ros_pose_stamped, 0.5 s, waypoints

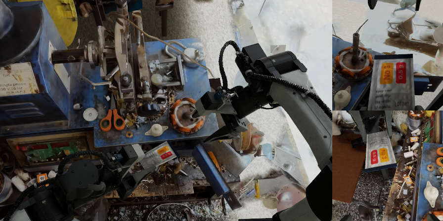R 236 -93 220, -29 78 -56, 95 30 -8, 67. L 167 44 180, 45 -83 -34, -87 -49 4, 42. Camera -10 6 904, 39 -2 -92, -3 -100 1
right_pose: {position: {x: 0.2364, y: -0.0927, z: 0.2202}, orientation: {x: -0.537, y: -0.700, z: -0.249, w: 0.400}}
right_gripper: {position: 0.0666}
left_pose: {position: {x: 0.1665, y: 0.0438, z: 0.1804}, orientation: {x: 0.713, y: -0.403, z: 0.487, w: 0.304}}
left_gripper: {position: 0.0419}

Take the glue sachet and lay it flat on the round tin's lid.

right_pose: {position: {x: 0.2263, y: -0.0616, z: 0.2167}, orientation: {x: -0.485, y: -0.720, z: -0.265, w: 0.420}}
right_gripper: {position: 0.0664}
left_pose: {position: {x: 0.1662, y: 0.0429, z: 0.1811}, orientation: {x: 0.712, y: -0.405, z: 0.486, w: 0.305}}
left_gripper: {position: 0.0393}
